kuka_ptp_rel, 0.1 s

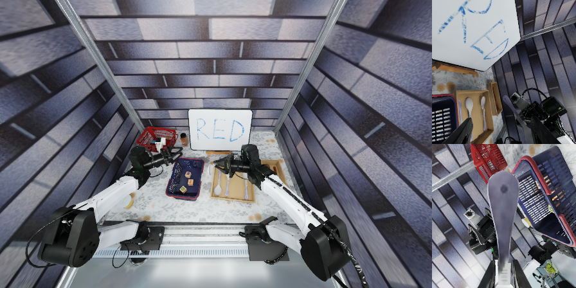R joints 23 69 47 -7 -44 97, 273 -61 246, 30 89 -35, -55 -13 -82, 20. L joints -7 74 38 27 51 -65, 343 128 255, 52 -85 -11, -21 -25 94, 65. Camera -50 -58 799, 63 0 -77, -1 -100 0

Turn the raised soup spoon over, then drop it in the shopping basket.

R: PTP_REL {A1 0.21, A2 1.93, A3 -0.70, A4 5.27, A5 -2.19, A6 -0.89}
R: GRIP(0.0)
L: PTP_REL {A1 -0.96, A2 2.46, A3 1.32, A4 2.02, A5 2.85, A6 -2.82}
L: GRIP(62.4)
